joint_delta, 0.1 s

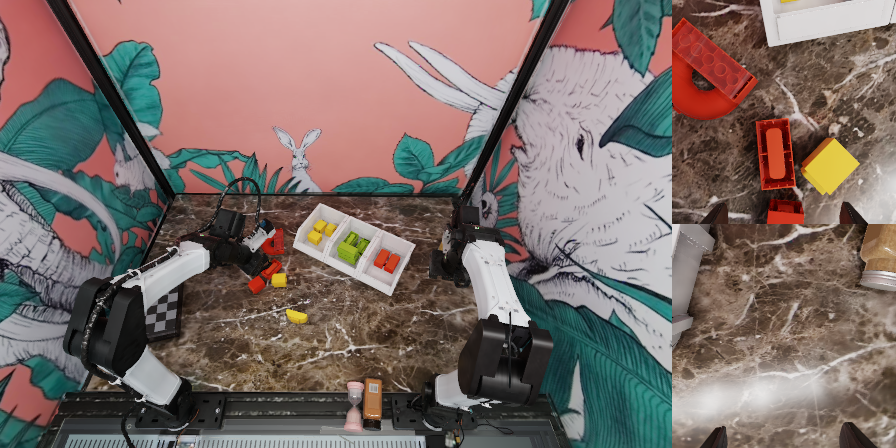R joints -10 84 72 -64 0 0, 298 -355 163, 23 -5 -97, -18 -98 1, 55. L joints -17 94 65 -30 12 21, 375 153 114, 40 -34 -85, -65 -76 0, 54. Camera -118 -61 887, 63 -1 -77, 0 -100 1

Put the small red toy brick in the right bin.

R500500500500500500501 L537436425481519571501
